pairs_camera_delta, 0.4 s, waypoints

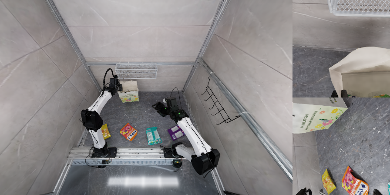R 81 96 745, -61 -2 79, 61 63 48, 70. L -289 -111 913, -9 -24 97, 100 -6 8, 3. Camera 906, 0 -64 -77

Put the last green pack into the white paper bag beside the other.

R: position x=+0 y=+1 z=+1 rotation rx=-0.2 ry=+0.0 rz=-0.1 grip=+1 | L: position x=-10 y=+40 z=+42 rotation rx=-16.5 ry=+1.1 rz=+0.5 grip=-3
